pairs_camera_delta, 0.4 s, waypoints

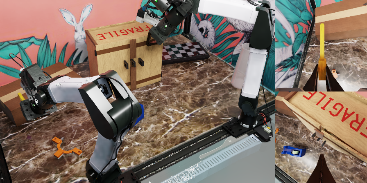R 45 -187 1111, -53 45 72, 47 -55 69, 0. L -357 76 974, -53 34 77, 74 -26 62, 17. Camera 797, 0 -78 -62

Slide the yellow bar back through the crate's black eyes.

R: position x=-1 y=+0 z=-1 rotation rx=+0.1 ry=-0.1 rz=+0.0 | L: position x=+12 y=-25 z=+3 rotation rx=+1.0 ry=+4.2 rz=+17.4 grip=-15
